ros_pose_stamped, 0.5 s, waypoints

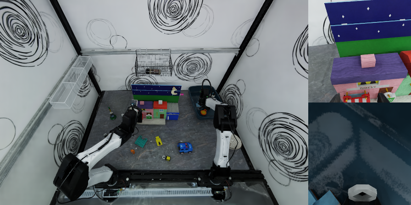R 550 -404 31, 45 -46 -77, -72 -70 0, 22. L 364 167 227, 94 -10 -32, -12 -99 -3, 40. Camera -128 55 890, 64 0 -77, -1 -100 0
right_pose: {position: {x: 0.5501, y: -0.4045, z: 0.0309}, orientation: {x: 0.867, y: -0.365, z: 0.313, w: 0.133}}
right_gripper: {position: 0.0224}
left_pose: {position: {x: 0.3637, y: 0.1671, z: 0.2267}, orientation: {x: 0.811, y: -0.058, z: 0.581, w: 0.022}}
left_gripper: {position: 0.0404}

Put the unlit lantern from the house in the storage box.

right_pose: {position: {x: 0.5514, y: -0.4047, z: 0.0337}, orientation: {x: 0.864, y: -0.368, z: 0.316, w: 0.135}}
right_gripper: {position: 0.0000}
left_pose: {position: {x: 0.3637, y: 0.1671, z: 0.2266}, orientation: {x: 0.812, y: -0.058, z: 0.580, w: 0.021}}
left_gripper: {position: 0.0415}
